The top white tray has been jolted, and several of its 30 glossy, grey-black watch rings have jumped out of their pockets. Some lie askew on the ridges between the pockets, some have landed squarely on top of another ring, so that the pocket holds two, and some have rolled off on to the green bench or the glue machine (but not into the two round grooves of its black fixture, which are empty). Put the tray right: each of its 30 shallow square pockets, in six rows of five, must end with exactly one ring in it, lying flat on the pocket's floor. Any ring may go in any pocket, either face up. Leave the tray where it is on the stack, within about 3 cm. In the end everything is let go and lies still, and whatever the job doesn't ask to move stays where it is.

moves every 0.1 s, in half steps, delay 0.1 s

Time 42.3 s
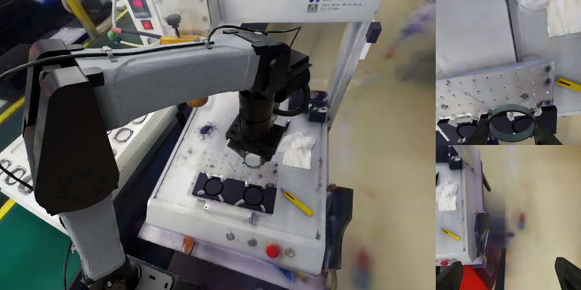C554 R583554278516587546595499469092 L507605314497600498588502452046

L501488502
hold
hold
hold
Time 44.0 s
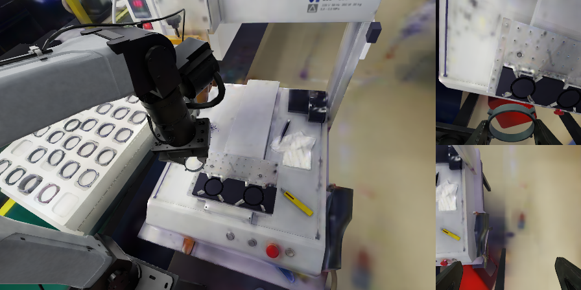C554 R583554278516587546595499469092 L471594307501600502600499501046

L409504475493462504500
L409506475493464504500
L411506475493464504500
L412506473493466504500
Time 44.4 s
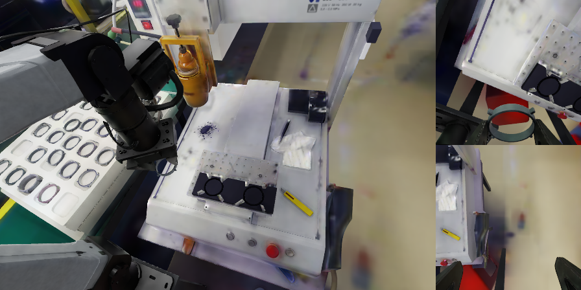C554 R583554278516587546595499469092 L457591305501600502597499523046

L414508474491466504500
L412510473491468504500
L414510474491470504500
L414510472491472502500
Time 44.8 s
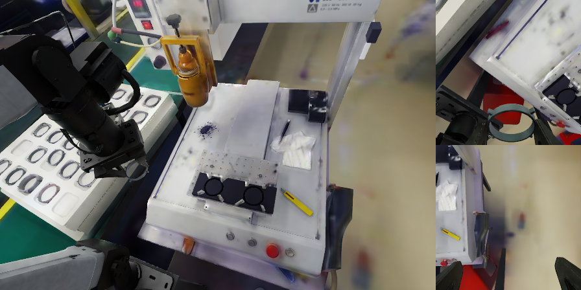C554 R583554278516587546595499469092 L442589302500600503589499545046

L414512472491474502500
L415514470489476501500
L417516470490478499500
L419520471490478499500
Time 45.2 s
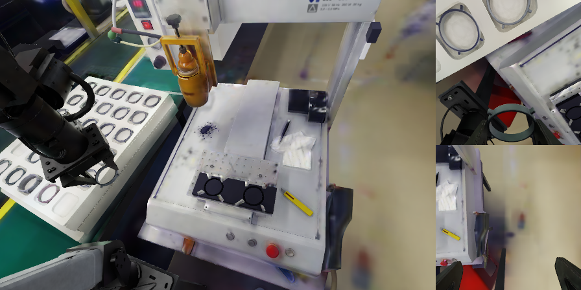C554 R583554278516587546595499469092 L427588299499600503577499563046

L421522471490478499500
L423526470488478497500
L423530470489478495500
L449530481489490495500
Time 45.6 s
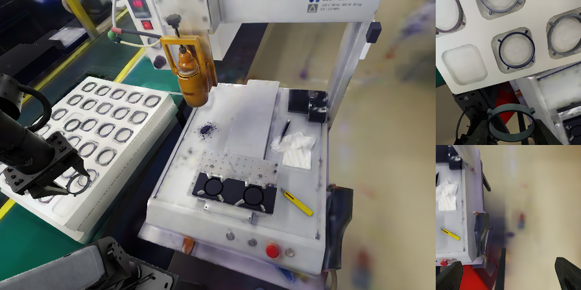C554 R583554278516587546595499469092 L413588295498600502563499578046

L456536485491492496500
L458540485491490496500
L457544483489486493500
L473540483489492493500
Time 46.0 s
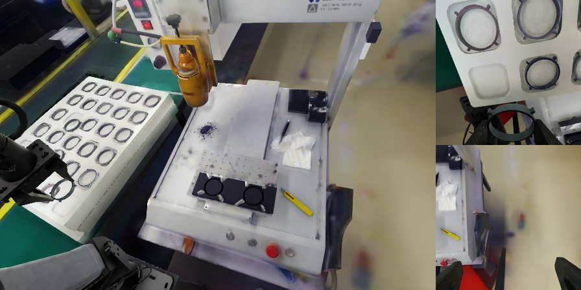C554 R583554278516587546595499469092 L406591294498600502556499583046

L483542485489494493500
L487544486491494494500
L489546487489494493500
L491544485490494491500
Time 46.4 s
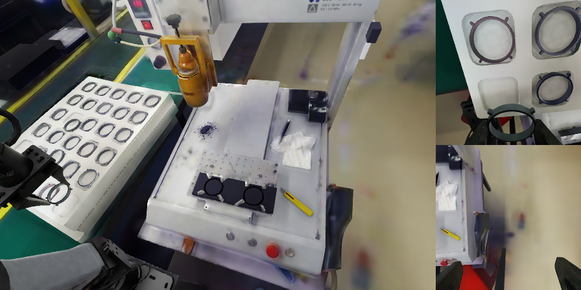C554 R583554278516587546595499469092 L402594294497600502552499586046

L493542486490494491500
L493540486491494494500
L495540486491494494500
L497540487492494492500
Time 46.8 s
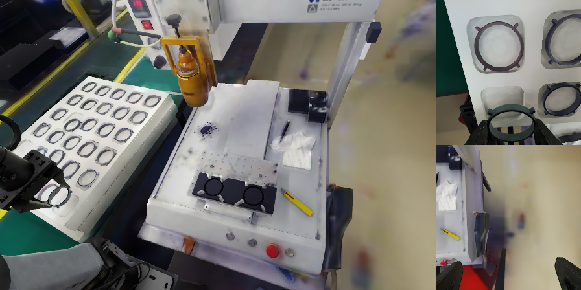C554 R583554278516587546595499469092 L401596294497600503549499587046

L500534485490496491500
L501530488490496491500
L503528488492498492500
L503526488492498492500
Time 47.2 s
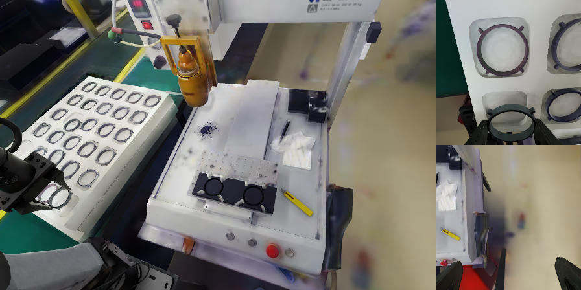C554 R583554278516587546595499469092 L400597293498600502548499588046

L503526488491498494500
L505526489491498494500
L504520491493498494500
L501512494
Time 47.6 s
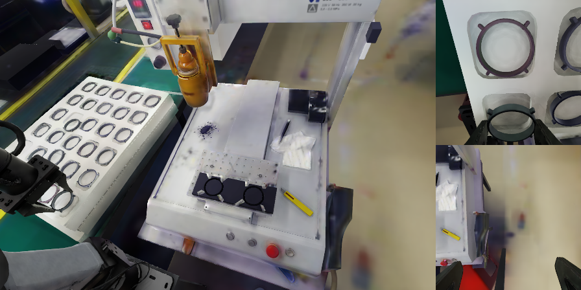C554 R583554278516587546595499469092 L401599292500600500548500588046

L499506498
hold
hold
hold
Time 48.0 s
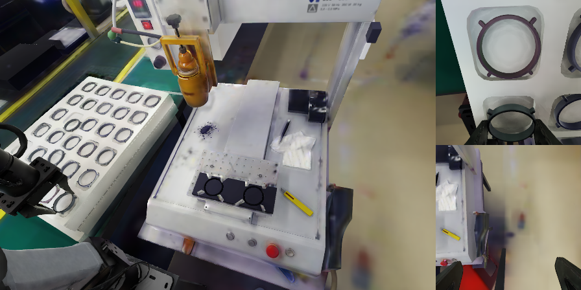C554 R583554278516587546595499469092 L401600292501600499547501588046

hold
L497504497
L495506497
L497504497500502500507
hold
L500500500500504500515
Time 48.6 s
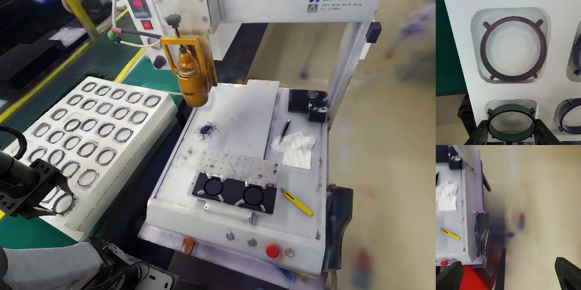C554 R583554278516587546595499469092 L400601292501600499546501589046

L500500500500504500515
L500500500500504500509
hold
hold
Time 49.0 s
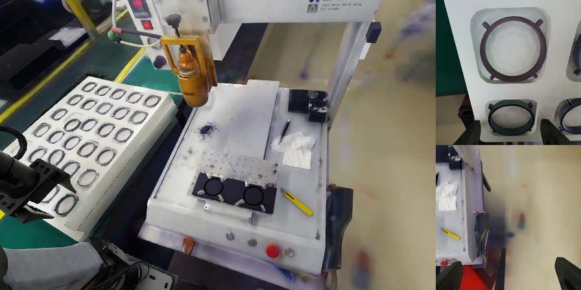C554 R583554278516587546595499469092 L400601292501600499547501588061

hold
L495488505501500502500
L489474510505500505500
L492460508503500505500
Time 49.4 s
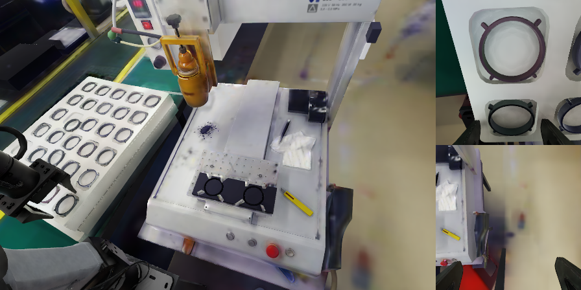C554 R583554278516587546595499469092 L400601292501600499547501588061

L495446505501500502500
L476444512506498510500
L457450522510498519500
L439454530512498526500
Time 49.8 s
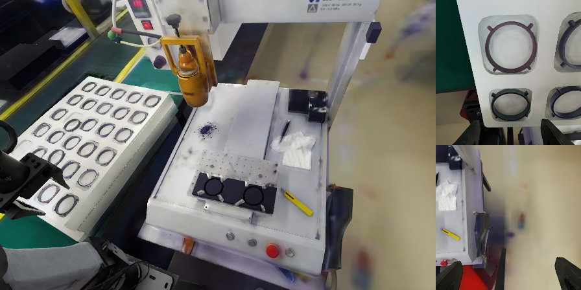C554 R583554278516587546595499469092 L398595293499600500547501588061

L429456534513498530500
L423460536514498533500
L421464535514498533500
L421474535514498533500
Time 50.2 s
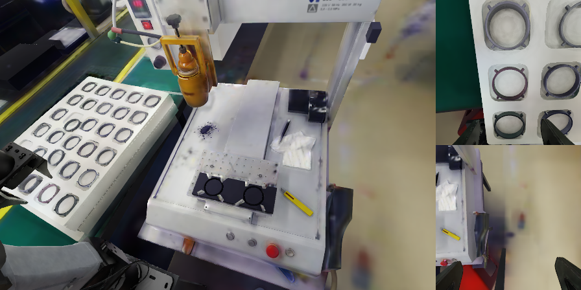C554 R583554278516587546595499469092 L389591298485599507546500589061

L423480534513498530500
L449486520507498520500
L459498514504498517500
L459506516506498518500
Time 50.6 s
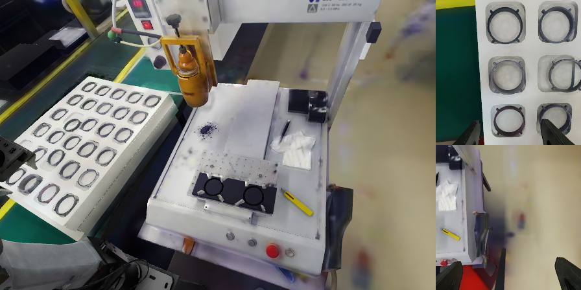C554 R583554278516587546595499469092 L378590303471595515545500589061

L462514513504498516500
L477518502500498508500
L484516500500498508500
L485516502500498508500
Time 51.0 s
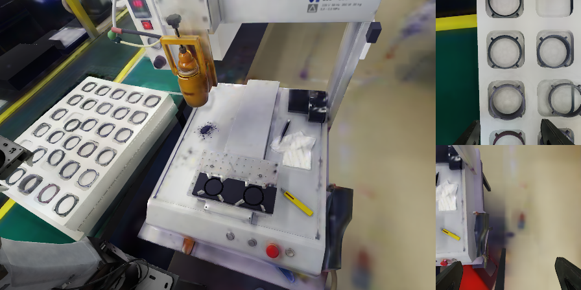C554 R583554278516587546595499469092 L372592307463591519545500590061

L487514501500498508500
L487512501500498508500
L487512501500498506500
L489512501500500506500
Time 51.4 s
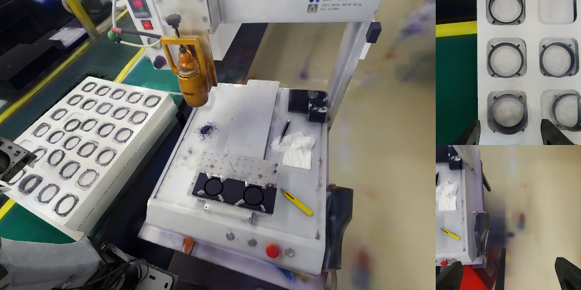C554 R583554278516587546595499469092 L369595307459589520544500590061

L489512501500500506500
L492510498
L495504497
L497500497
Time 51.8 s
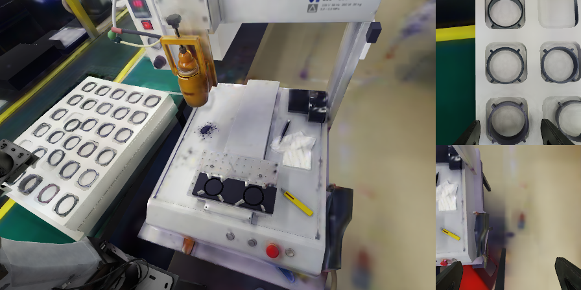C554 R583554278516587546595499469092 L368596308457588521545500590061

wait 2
L499506498
L500512498
L503518497
L503518495
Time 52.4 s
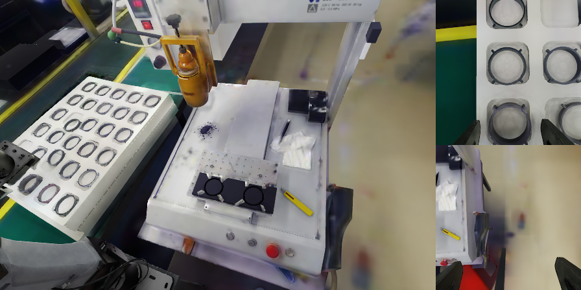C554 R583554278516587546595499469092 L368598307456588521544501590061

L503516497
L503512497
L502506499
hold
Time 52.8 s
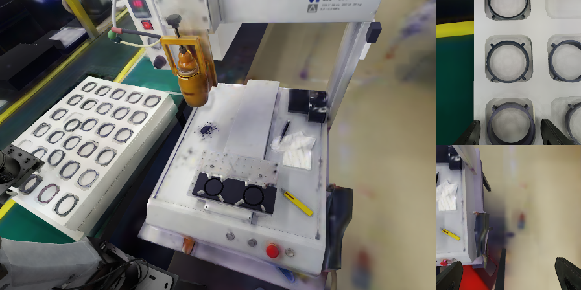C554 R583554278516587546595499469092 L369600307457588520544501590061

hold
hold
L500498500501498502478
L500498500502498500478
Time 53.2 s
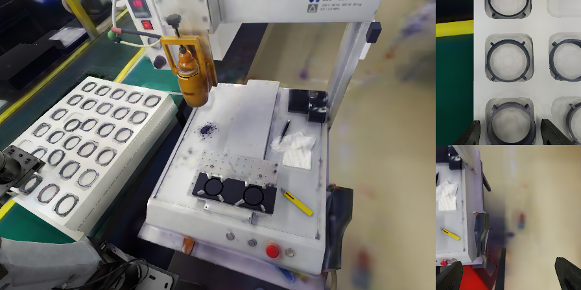C554 R583554278516587546595499469092 L369601307457588520544501590055

L502498500500498500489
L502498500500500500494
L502496500502500500494
L502496500502500500494
L495480505503500503504
L489464510505500505500
L492452506505500505500
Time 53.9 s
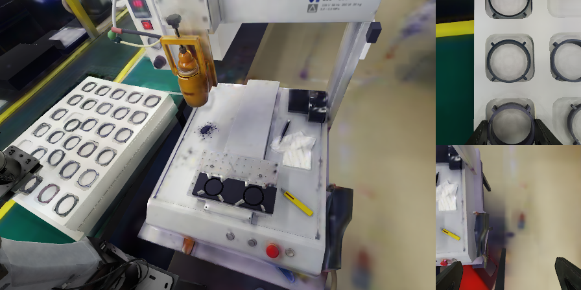C554 R583554278516587546595499469092 L369601307457588520544502590046

L494442507503500505500
L482430520505500505500
L471422534505500505500
L454426552505500505500
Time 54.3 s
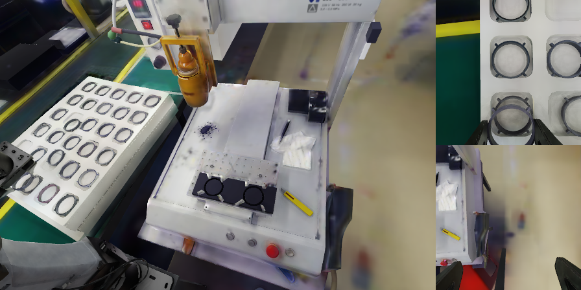C554 R583554278516587546595499469092 L368593307457588519544502590046

L449446563
L445464571
L442472572
L440480573
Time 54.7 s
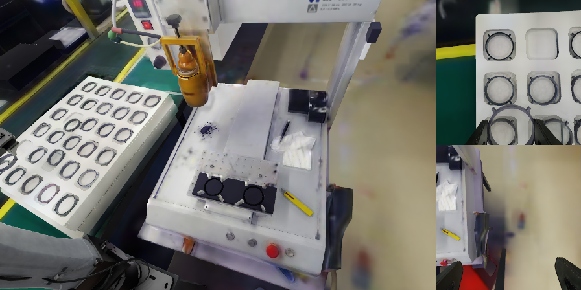C554 R583554278516587546595499469092 L359587317457588519544503590046

L440490573
L442502572
L444510572
L462506550
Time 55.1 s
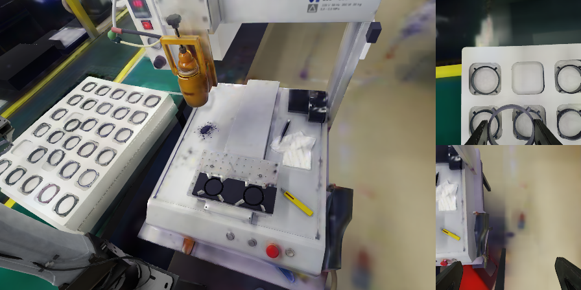C554 R583554278516587546595499469092 L350588328457588519544503590046

L470514544
L471516542505498503500
L468520545505498503500
L479516534
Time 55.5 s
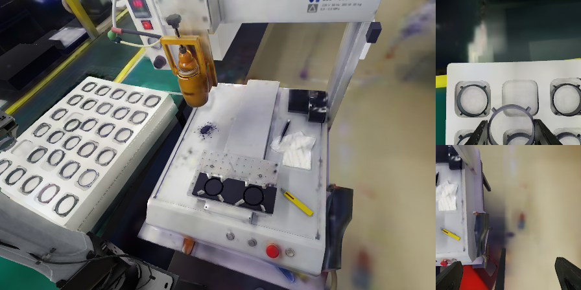C554 R583554278516587546595499469092 L346592333457588519544503590046

L483514525
L486510521
L489516518
L495526513
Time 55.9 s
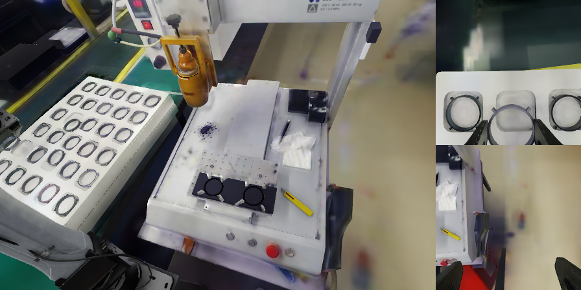C554 R583554278516587546595499469092 L344593335455587521544501590046

L498534510
L500540508
L500540506
L502538507
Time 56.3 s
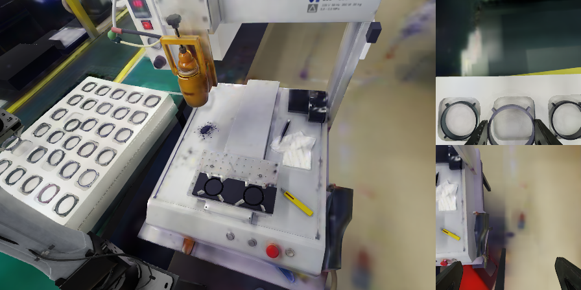C554 R583554278516587546595499469092 L344596336455587521544501590046

L502530507
L502524507
L500520506
L501520504
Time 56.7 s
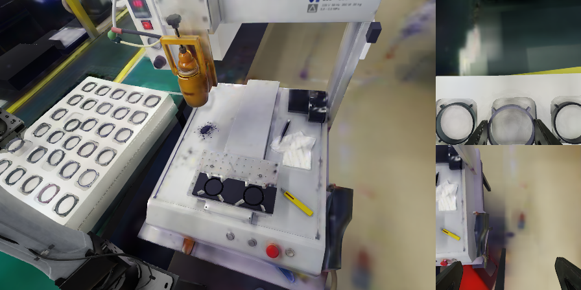C554 R583554278516587546595499469092 L344597336455587521544501590046

L501520504
L501518504
L501510502
hold
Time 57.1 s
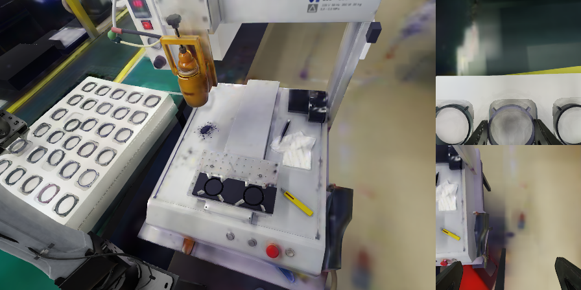C554 R583554278516587546595499469092 L344600337456588520544502590046

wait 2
L500500500
L500502502
L500502500500500500507
hold
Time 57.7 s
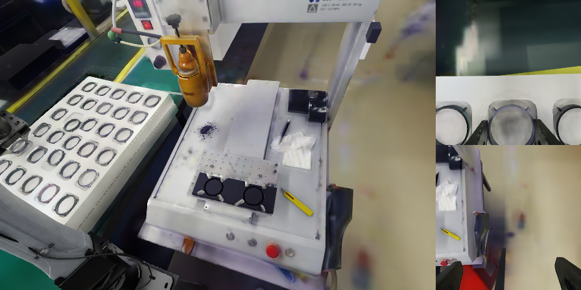C554 R583554278516587546595499469092 L344600337456587520543502590046

L500502500500500500516
L500500500500500500515
L500500500500500500508
hold
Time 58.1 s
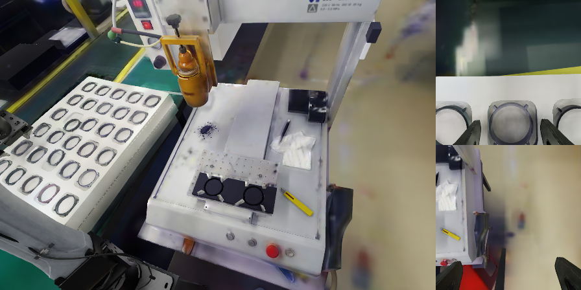C554 R583554278516587546595499469092 L344600337456587520543501590060

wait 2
L495484505501500502500
L489468510503500503500
L492456506
L494442507503500503500
L517450496500506494531
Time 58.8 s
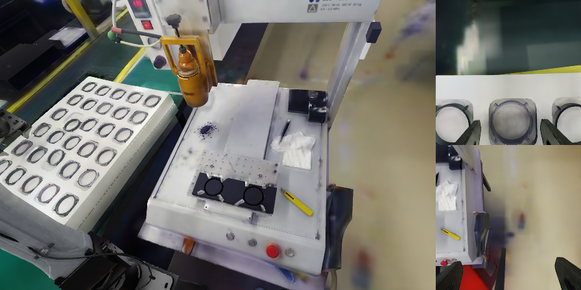C554 R583554278516587546595499469092 L344598336457589518543502590060

L540456490495510486531
L555456487494516482514
L559444495499518481500
L560436499500522484500
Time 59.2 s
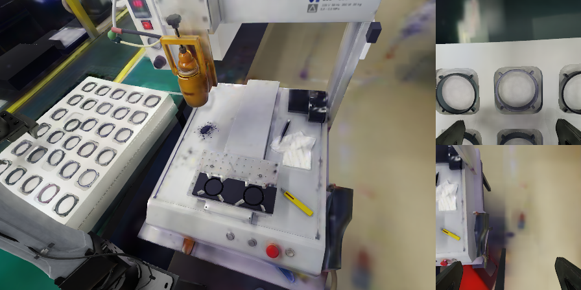C554 R583554278516587546595499469092 L352598331469595510546505589090

L561432497502522484500
L564438494500524484500
L562442491502524484500
L539448500508518494500
